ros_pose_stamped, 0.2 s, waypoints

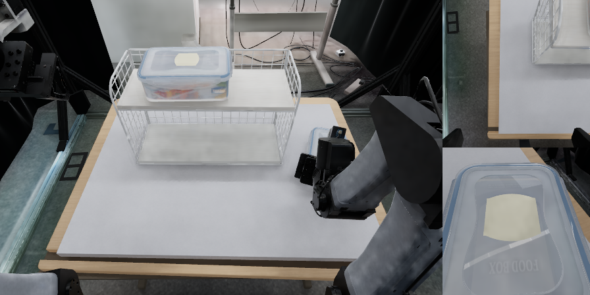R 353 -289 17, 76 -29 -58, -35 -94 1, 84. L 269 273 316, 46 -1 -89, -1 -100 0, 95. Camera -64 -32 569, 66 2 -75, 1 -100 -1
right_pose: {position: {x: 0.3528, y: -0.2895, z: 0.0165}, orientation: {x: 0.876, y: -0.157, z: 0.448, w: 0.085}}
right_gripper: {position: 0.0838}
left_pose: {position: {x: 0.2693, y: 0.2734, z: 0.3161}, orientation: {x: 0.972, y: -0.005, z: 0.237, w: 0.003}}
left_gripper: {position: 0.0946}

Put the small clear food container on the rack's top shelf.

right_pose: {position: {x: 0.3511, y: -0.2890, z: 0.0335}, orientation: {x: 0.875, y: -0.157, z: 0.449, w: 0.085}}
right_gripper: {position: 0.0786}
left_pose: {position: {x: 0.2694, y: 0.2725, z: 0.3158}, orientation: {x: 0.972, y: -0.003, z: 0.237, w: 0.004}}
